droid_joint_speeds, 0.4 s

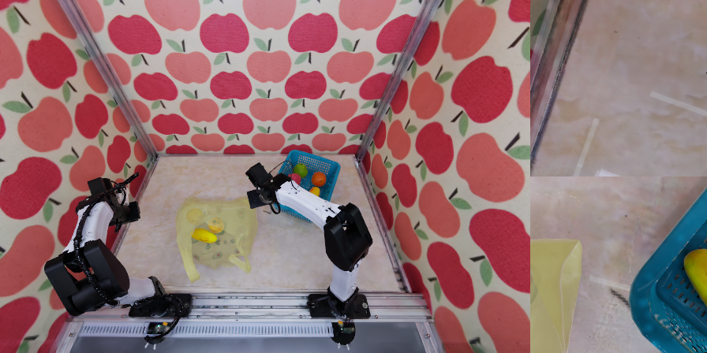R joints 40 104 85 -46 14 22, 359 -54 152, 46 8 -88, 25 -97 5, 93. L joints 31 78 59 -45 3 10, 280 459 143, 38 17 -91, 34 -94 -3, 28. Camera -129 -59 879, 64 1 -77, 0 -100 -1

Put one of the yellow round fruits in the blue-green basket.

[0.23, 0.08, -0.03, 0.29, -0.15, -0.12, 0.00, 0.01, 0.00, 0.00, 0.02, 0.01, 0.02, 0.70]
